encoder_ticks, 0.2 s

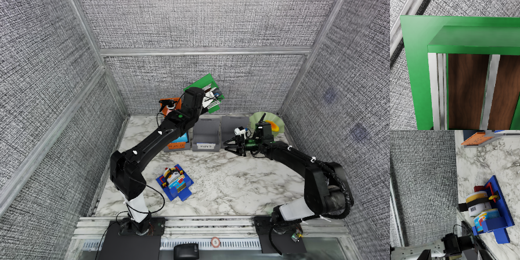R joints 11 84 50 -5 -65 55, 308 -92 203, 16 94 -29, -7 -28 -96, 37. L joints -38 100 100 -15 -26 47, 462 38 388, 95 -19 -24, -31 -54 -79, 33. Camera -156 56 856, 66 1 -75, -1 -100 -2
2168,3007,2612,1988,1309,2676,37,1617,3186,3188,1875,1756,2582,33

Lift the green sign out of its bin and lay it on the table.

2187,3015,2559,2370,1275,2840,36,1664,3061,3092,1833,1914,2487,0
